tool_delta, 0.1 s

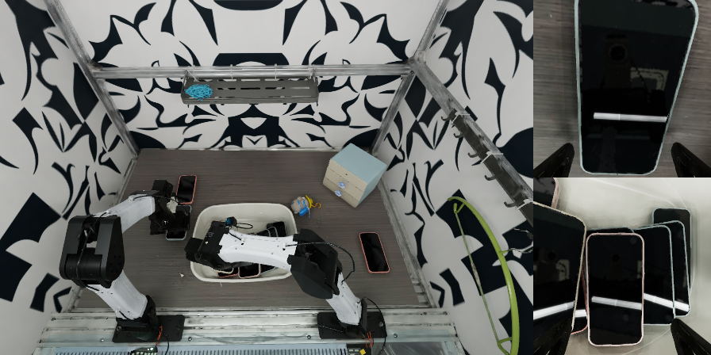R -68 793 318, 26 87 41, 95 -32 7, 90. L -337 862 442, 3 99 12, 99 -4 11, 90. Camera 885, 0 78 63, 100 0 0

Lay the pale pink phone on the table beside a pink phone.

R500500500500500500501 L496500458501499498501
